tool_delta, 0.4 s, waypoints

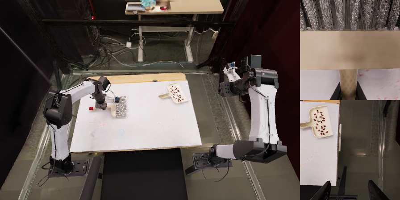R 371 617 422, -3 92 40, 100 -1 10, 59. L -320 902 489, -3 100 -4, 10 -4 -99, 20. Camera 920, -1 85 52, 100 1 0

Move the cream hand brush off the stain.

R533433582525496442499 L499490506503502497480
